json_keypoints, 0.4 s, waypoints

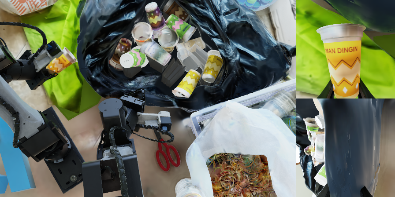R 259 216 101, 68 46 -57, -41 -41 -81, 34. L 83 446 47, 54 -1 -84, 0 -100 1, 35. Camera 147 2 1049, 13 20 -97, 84 -54 0
{"right": {"points": [177.7, 160.7, 170.3, 270.1, 227.0, 123.3, 247.7, 205.1, 79.3]}, "left": {"points": [18.3, 446.9, 148.0, 83.1, 418.9, 47.1, 82.9, 473.6, 46.6]}}

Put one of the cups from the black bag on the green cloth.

{"right": {"points": [177.8, 160.7, 170.4, 269.5, 226.4, 122.2, 248.3, 205.7, 80.7]}, "left": {"points": [18.4, 446.1, 147.8, 83.2, 417.8, 47.2, 82.9, 471.6, 46.3]}}
